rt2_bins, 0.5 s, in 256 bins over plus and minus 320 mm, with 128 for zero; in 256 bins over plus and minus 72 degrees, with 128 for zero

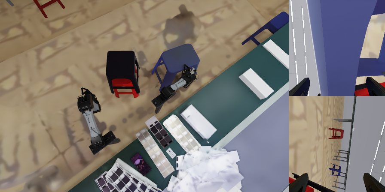R -503 -215 -89, -97 -12 -22, -22 -4 97, 92. L -170 775 -261, -93 36 -7, 7 -3 -100, 92. Camera 170 -24 1270, -21 16 -96, 60 80 0

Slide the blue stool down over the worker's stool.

0 128 128 128 128 128 128 0 128 128 128 128 128 128 117
